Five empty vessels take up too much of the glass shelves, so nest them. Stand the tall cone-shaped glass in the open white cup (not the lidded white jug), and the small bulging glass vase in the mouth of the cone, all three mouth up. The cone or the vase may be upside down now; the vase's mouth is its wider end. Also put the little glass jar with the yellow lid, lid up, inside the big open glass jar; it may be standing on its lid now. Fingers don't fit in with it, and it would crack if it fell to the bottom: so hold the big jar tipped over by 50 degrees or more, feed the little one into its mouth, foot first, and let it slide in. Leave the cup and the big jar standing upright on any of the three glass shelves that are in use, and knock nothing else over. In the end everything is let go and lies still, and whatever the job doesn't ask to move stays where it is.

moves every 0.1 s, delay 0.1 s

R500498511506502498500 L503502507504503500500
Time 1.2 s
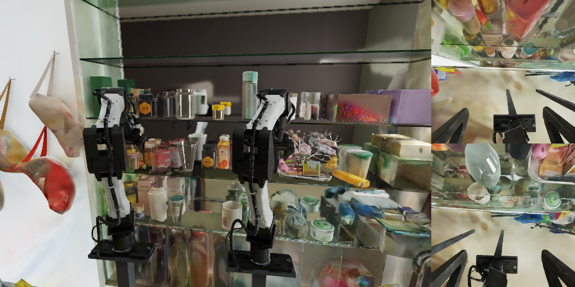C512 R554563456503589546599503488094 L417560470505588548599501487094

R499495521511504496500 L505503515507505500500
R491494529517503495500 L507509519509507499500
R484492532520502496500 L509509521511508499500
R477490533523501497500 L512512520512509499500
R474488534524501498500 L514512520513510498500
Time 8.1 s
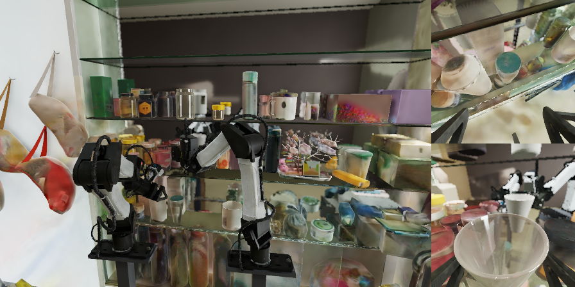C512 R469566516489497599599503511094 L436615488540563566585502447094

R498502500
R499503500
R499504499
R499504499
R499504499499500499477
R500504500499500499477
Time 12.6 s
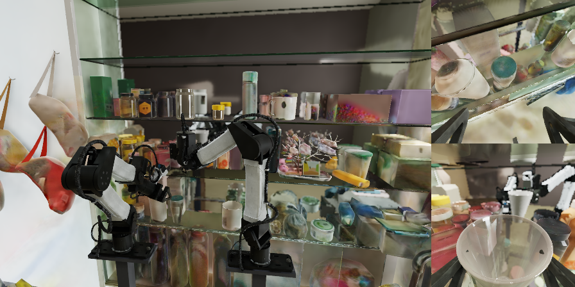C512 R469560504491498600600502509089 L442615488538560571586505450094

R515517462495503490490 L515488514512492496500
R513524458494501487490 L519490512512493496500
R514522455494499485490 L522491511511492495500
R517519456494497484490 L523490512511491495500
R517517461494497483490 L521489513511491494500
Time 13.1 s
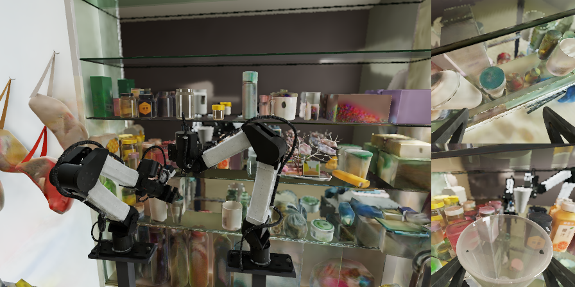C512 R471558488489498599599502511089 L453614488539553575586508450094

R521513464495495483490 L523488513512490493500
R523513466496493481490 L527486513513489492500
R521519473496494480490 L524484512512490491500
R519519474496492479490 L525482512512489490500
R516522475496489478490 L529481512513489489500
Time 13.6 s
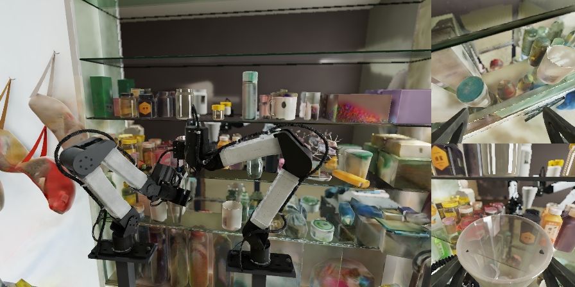C512 R478550474481497598598500519089 L465616488538548579588509453094

R514526477496489478490 L529481510512490489500
R515516480497487482490 L530482510511491489500
R512509482498485485490 L529479512512489487500
R510505483499483487490 L530483511511490487500
R507499486499482490490 L532490508510490488500
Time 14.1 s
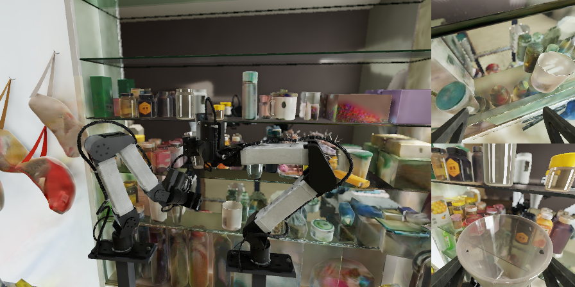C512 R486544466469496595595497530088 L478619486537544582589509455094

R503493489499480492490 L532494508510488488500
R494491495498480493490 L536496508511488487500
R486492498497479494490 L536498507512487487500
R479495501496478493490 L536499506513487486500
R477496502495478494490 L536500505513487485500
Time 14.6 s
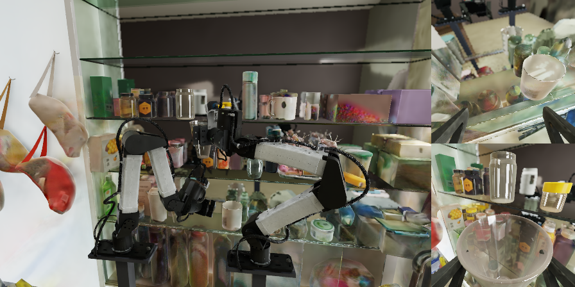C512 R490532466455492589589499545088 L492626485533537587591510461094

R477506501495482493490 L524495505511489486500
R476507500494482494490 L522497504511489486500
R479505501494482494490 L524501503511489486500
R483503502495485495490 L523503502509491488500
R486498502495485497490 L523510499509490490500
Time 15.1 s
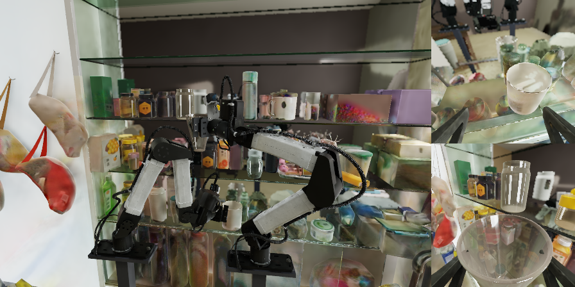C512 R486526470444494583583499556088 L505630485531526592594506467094

R485498501495483497490 L522511500510488491500
R487500500495485497490 L518511500509489492500
R488500502495486498490 L515517499508489494500
R488503502495487497490 L510517500508488494500
R489501503495487497490 L512520501508488495500
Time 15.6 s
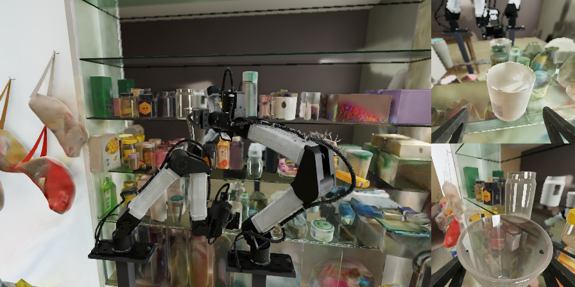C512 R483522473435494576576501565088 L516635485524516596597502475094

R492500504496489498490 L508521500507488497500
R491502502496489498490 L503517501506488498500
R491504502496490498490 L500514502506488498500
R491507501496491497490 L496512501504490499500
R493507501497493497490 L494514500503491500500
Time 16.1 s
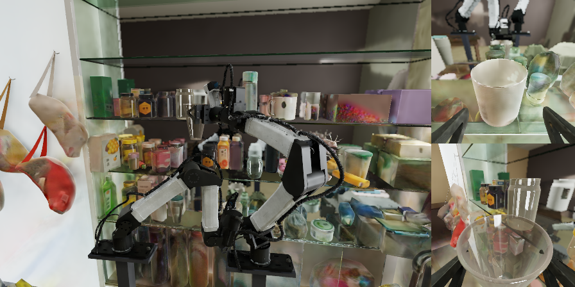C512 R482518476430494571571502570088 L522641486515509598599499485094

R495506501498494497490 L493515499503492501500
R496505503498495497490 L495517500503493501500
R497505503498496497490 L494517499502494501500
R496507501498496497490 L493516499502494502500
R496509499498496497490 L494515499501495501500
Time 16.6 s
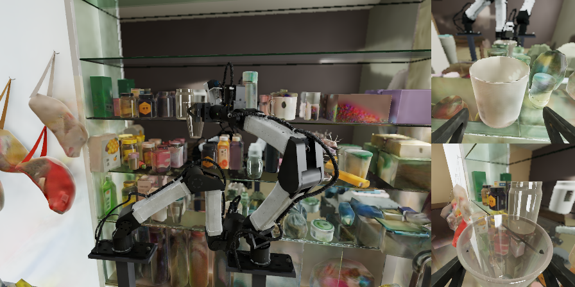C512 R482517477428494569569501572088 L522643487510507599600499490094

R496510499498497497490 L494515499501496501500
R497510500498497497490 L493515498501496502500
R497510500498497497490 L492514498501497502500
R497510500498498497490 L492513498501497502500
R498509501498498497490 L492511498501497502500
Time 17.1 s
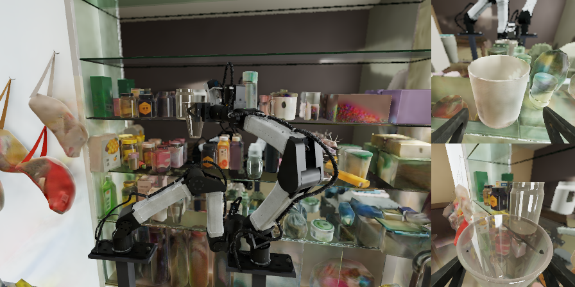C512 R482517477427494568568501573088 L523644487509506599600499492094

R498509501498499498490 L492511498501497502500
R499507501 L493510498
R499505501 L496505498
R500504501
R500503501 L501498499
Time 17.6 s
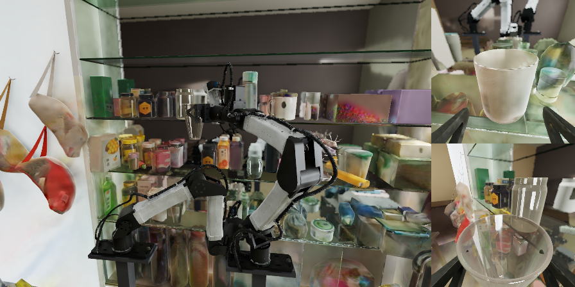C512 R481518477426496567567501574088 L520647487506506600600501494094

R500503501
R500503501
R500503501
R500503501
R500503501
R500502501
hold
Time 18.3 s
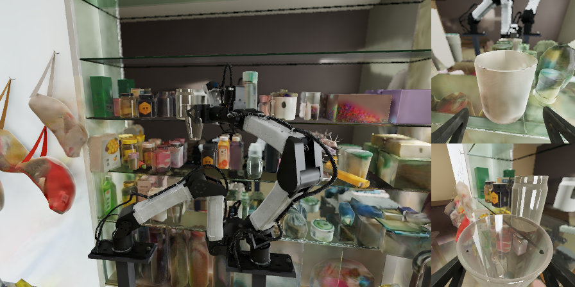C512 R481519477426497567567501574088 L520646487506505600600500494094

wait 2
L500501506500499500500
L500502511501497500500
L502504516502497500500
L502507518502497501500
L499506522501498501500
L499503523
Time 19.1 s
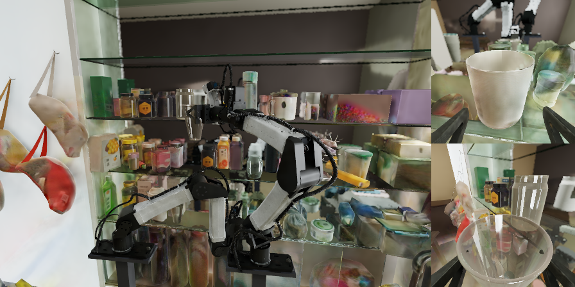C512 R481519477426497567567502574088 L522648491503504600600500497094

L500500522501500500500
L502501521
L501503518501501500500
L501503516
L501502514
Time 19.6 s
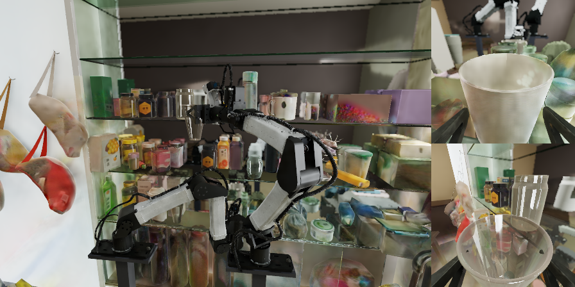C512 R481519477426497567567502574088 L521648497500503600600500500094

L502501513
L502501511
L502501510500501500500
L501502505
L500502501
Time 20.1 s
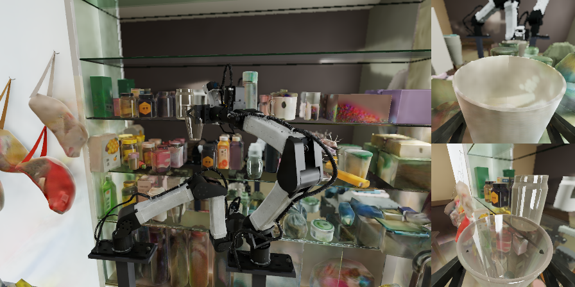C512 R481519477426497567567502574088 L521647500499502600600499501094

L500503501
L500503501
L499503502
L499503502
L499503502500501501481
L500503501500501501481
L500503501500501501486
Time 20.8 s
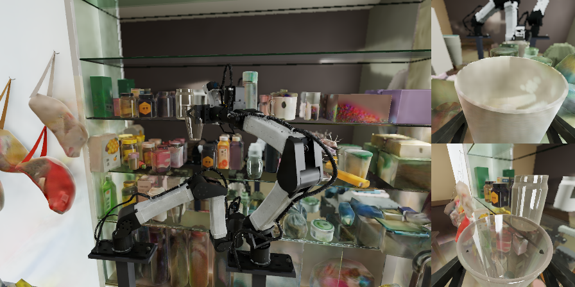C512 R481519477426497567567502574088 L521647500499502600600500501091

L500503501500501501486
L500503501500500501486
L497498500499500502490
L495492500498501503490
L496485499499500503490
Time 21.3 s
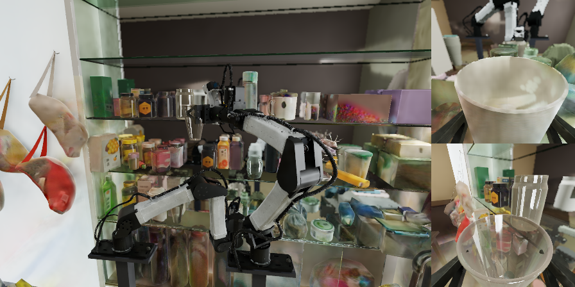C512 R481519477426497567567502574088 L521647500500502600600500500091

L497477498
L502473499500499501490
L505470499500499499490
L507470500
L507471500501499497490
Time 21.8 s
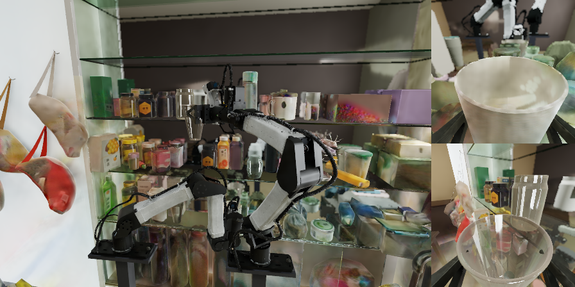C512 R481519477426497567567502574088 L519647499501504600600504499091

L506472501501499496490
L506472501502499495490
L506472501502499495490
L507472500502499495490
L507472501502499495490
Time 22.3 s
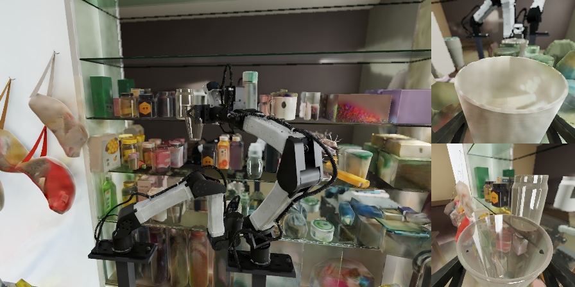C512 R481519477426497567567502574088 L519646499501504600600505499091

L506475502502499495490
L503483501501499496490
L500493500
L498501499
L498504499
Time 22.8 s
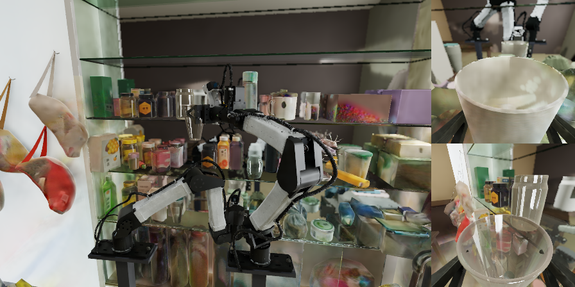C512 R481519477426497567567502574088 L522639500501502600600501499091

L498502499
L499502499
hold
hold
hold
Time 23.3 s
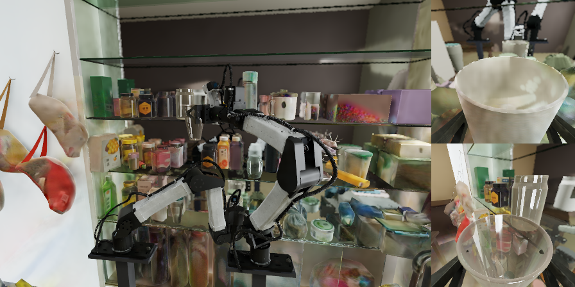C512 R481519477426497567567502574088 L521639500500503600600501500091

hold
L505499491499507497490
L510496483498514495490
L511492474497520495490
L514483470496524494490
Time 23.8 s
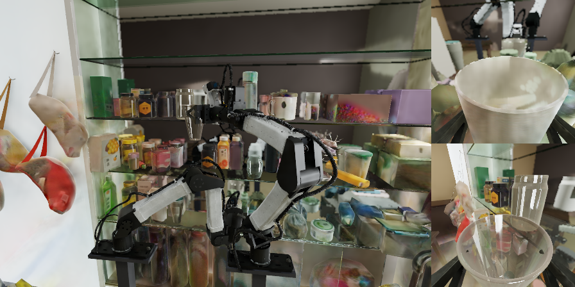C512 R481519477426497567567502574088 L519642495506506600600503493091

L511476466495527494490
L507475464493528495490
L501478464492529498490
L498482464491528500490
L493484464491528503490
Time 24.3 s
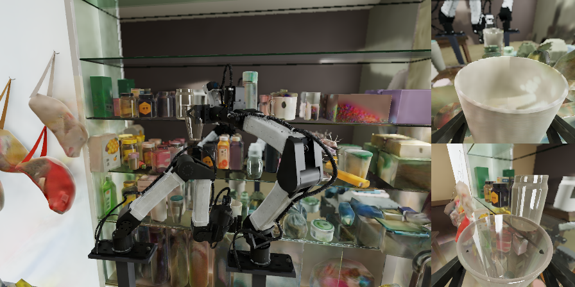C512 R481519477426497567567502574088 L516635481536517592593504463091

L490485464491527504490
L495488472493522503490
L495483475494521502490
L492478476495522502490
L486471481496522501490
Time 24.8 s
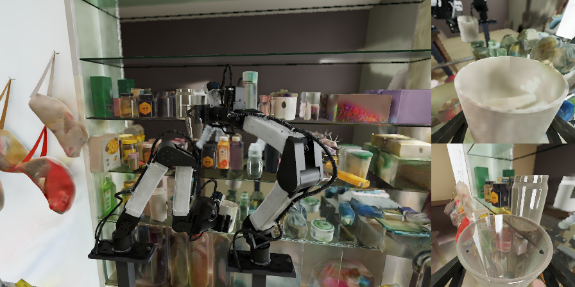C512 R481519477426497567567502574088 L507630470557529577580504440091

L488464488498522498490
L489464496500520497490
L488466496502520497490
L488469493503521497490
L487469491504522496490
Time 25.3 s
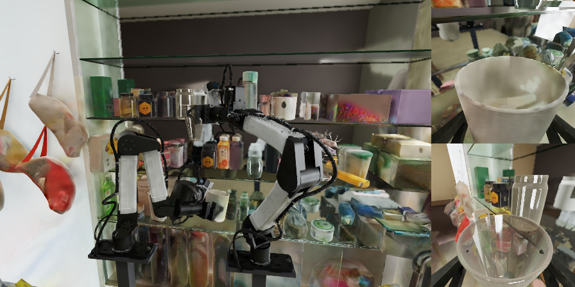C512 R481519477426497567567502574088 L498615469571527565568498427091

L487467493505521494490
L487464495506520492490
L487463497506519492490
L487463497506519493490
L487464498506517495490
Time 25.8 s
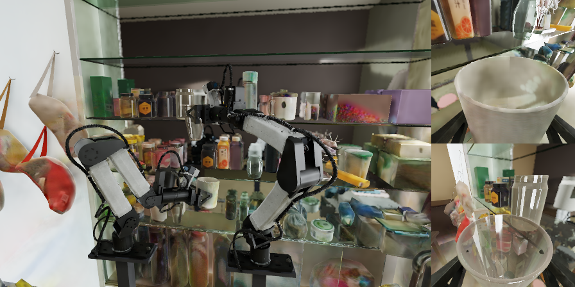C512 R481519477426497567567502574088 L488601473581516557559493419091

L486465498506515496490
L493472497506513498490
R500503499501500501490 L497462498508511497490
R501505499503500502490 L499452499510509497490
R501506498504500502490 L497444500512507496490
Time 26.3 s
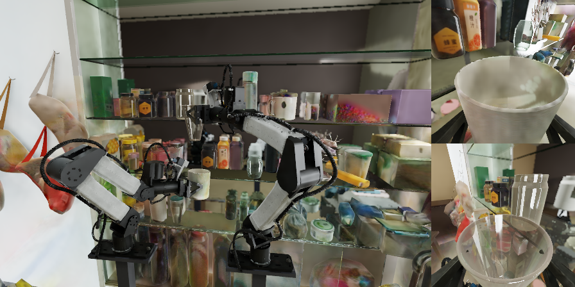C512 R481521478426498567567502574088 L481593474585513552553491416091

R503504495506500504490 L497441500513505496490
R505500492508500505490 L498447497511505497490
R505508491508500505490 L500458495509505498490
R505517493506500504490 L500463495508504498490
R504517494505500503490 L501469496508503498490
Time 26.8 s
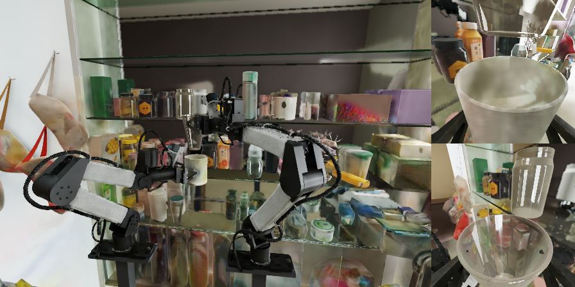C512 R481532477426497567567502574088 L479579474585505552552494415091

R503518495504500503490 L502474498508503498490
R503515495505500503490 L503476499508503498490
R504505494506500504490 L503476499508503498490
R503504494505500503490 L503475499509503498490
R503501495506500504490 L503474499509503498490
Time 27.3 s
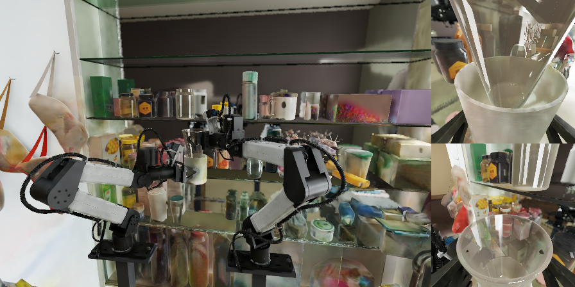C512 R481545477426499567567502574088 L479578474586506551552494415091

R503502495505500503490 L503476499509503498490
R503503495504500503490 L502484499507502498490
R502500496504500502490 L501492500504501499490
R502499496504500502490 L500495501503500499490
R502499496503500502490 L500496501
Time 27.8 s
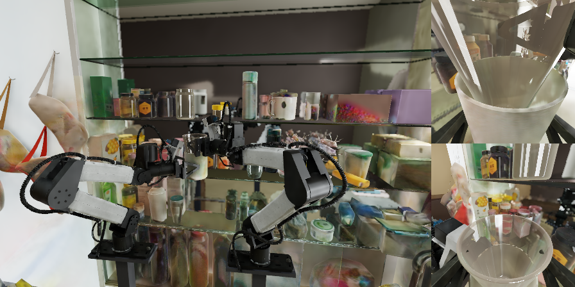C512 R481549477426497567567502574088 L479573474587502550550498413091

R502501497 L501496500
R501503497501500501490 L501496499
R501505498500500500490 L501498499
R500506498
R500506498
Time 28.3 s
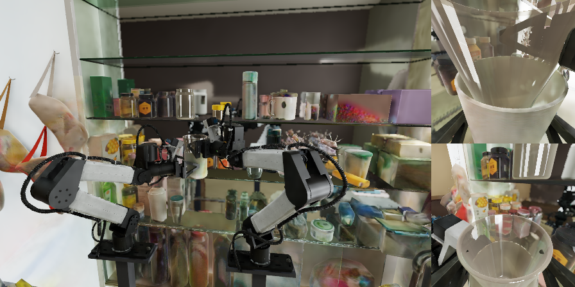C512 R481550477426496567567501574088 L479573474586501550550499414091

R500505498
R500505498
R500504498
R500504498
R500504498
R500504498
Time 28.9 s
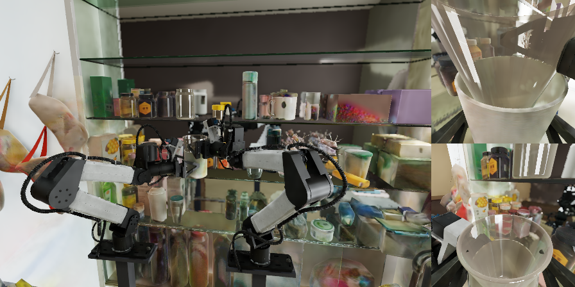C512 R481551477426496567567501574088 L479572475586500551551500414091

R501503498
R501502499 L500502499
L500502499
L500503500
L500503500
L500503500
L500503500
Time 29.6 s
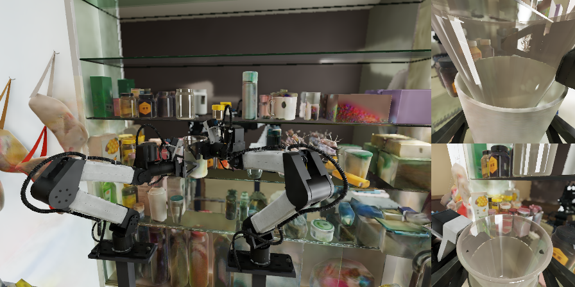C512 R481552477426496567567501574088 L479572474586499551551500414091

L500503500
L500503500
L500503500
L500503500
L500503500
L500503500
L500503500
L500503500
L500503500
L500502500
L500502500
R500500500500500499514 L500502500
R500499500500500499507
R500499500500500500506
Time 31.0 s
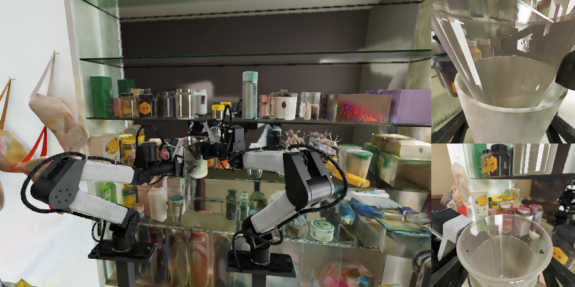C512 R481552477426497567567501574091 L479572474586500550550500414091

hold
L499498501
L499498501
R504501492496497498500 L499498501
R509504483492495496500 L499498501
R521502477493498497500 L499498501
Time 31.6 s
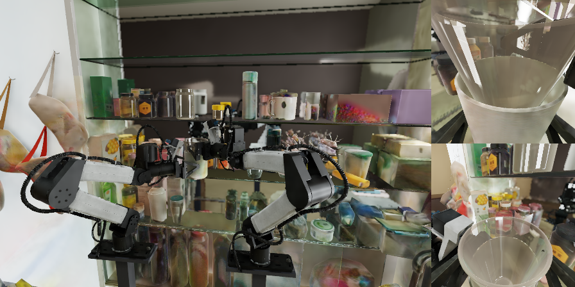C512 R483553475426500567567502574094 L479573474587501550550499413091

R529500475495500498500 L499498501
R536504482497507499500 L500498500
R539510491498512499500 L500498500
R531515497497511499500 L500498500
R532526505496515499500 L499498501
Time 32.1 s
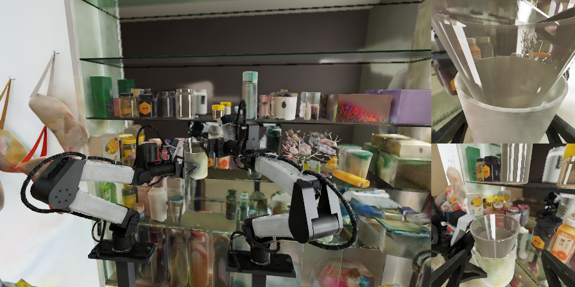C512 R499546467435494575576500565094 L479573474587501550550499413091

R533535511495517499500 L500498500
R528533510495515499500
R532530513497518500500 L500498500
R535530515498521501500 L500498501
R531528514499519501500 L500498500
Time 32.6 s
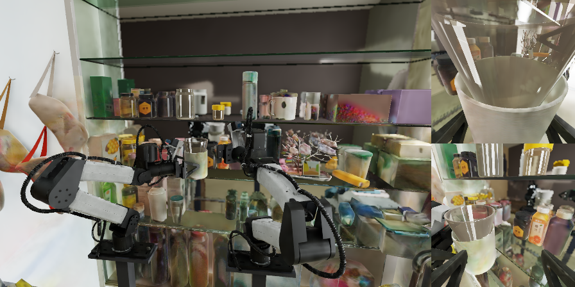C512 R510555470451496587587501550094 L479573474587501550550499413091

R533526515500520501500 L500498500
R536523515501521501500 L499498501
R531518512502518501500 L499498501
R532518512503519501500
R534519512503520501500
